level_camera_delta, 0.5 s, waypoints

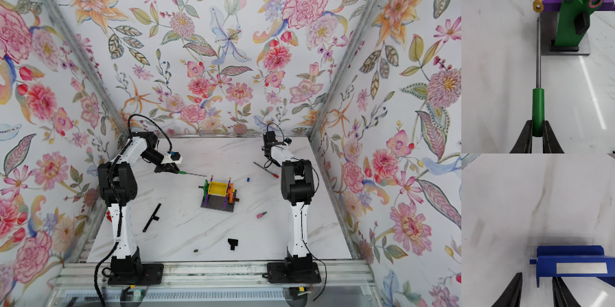R 266 855 661, 42 81 40, 68 1 -73, 33. L -268 793 542, 65 76 -10, -16 1 -99, 12. Camera 901, 0 77 64, 100 0 0

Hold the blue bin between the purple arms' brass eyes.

R504517503499498500501 L501501500500500500488
